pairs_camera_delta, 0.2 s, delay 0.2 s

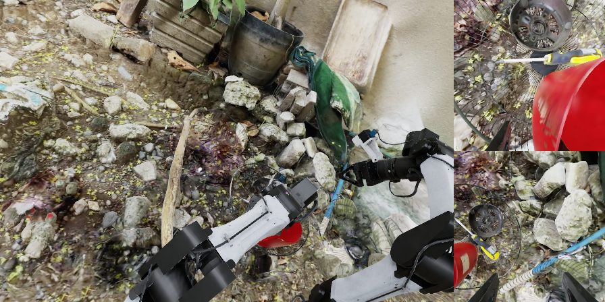R 369 66 806, -51 16 85, 84 -15 53, 70. L 88 183 760, -13 25 96, 89 45 1, 36. Camera 725, 34 -63 -70

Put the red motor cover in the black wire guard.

R: position x=+0 y=+0 z=+0 grip=+1 | L: position x=+3 y=-10 z=-35 rotation rx=-0.4 ry=+0.4 rz=-0.7 grip=-1
